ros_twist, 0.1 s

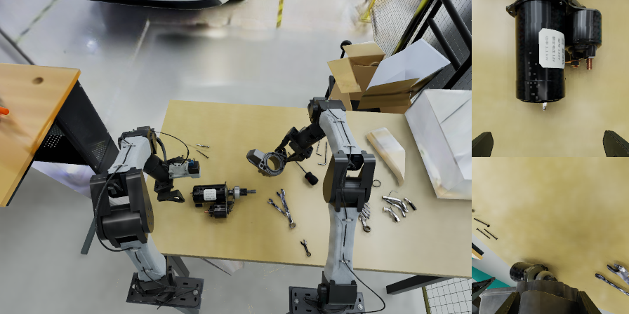R 441 -96 106, -12 60 -79, -50 -72 -47, 48. L 291 224 101, -2 -49 -87, -99 -10 7, 92. Camera -109 30 918, 54 3 -84, 8 -100 1

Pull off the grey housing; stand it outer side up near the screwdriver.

right_twist: {linear: {x: 0.047, y: -0.023, z: -0.039}, angular: {x: -0.41, y: 0.56, z: -1.25}}
right_gripper: {position: 0.005}
left_twist: {linear: {x: -0.003, y: 0.021, z: 0.009}, angular: {x: 0.00, y: 0.00, z: 0.00}}
left_gripper: {position: 0.092}
